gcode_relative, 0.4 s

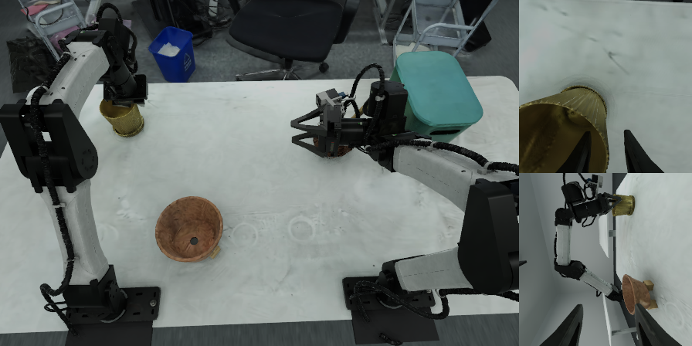R 312 -109 205, 15 98 -15, -4 -14 -99, 53. L 508 306 91, 25 8 -97, 8 -99 -6, 33. Camera -59 -8 728, 46 -3 -89, -4 -100 1

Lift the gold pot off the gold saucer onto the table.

T1 G91 G1 X0.0 Y0.0 Z0.0 A0.0 B0.0 C0.0 S51.6
T2 G91 G1 X-0.1 Y0.0 Z-2.3 A0.0 B0.0 C0.0 S34.2
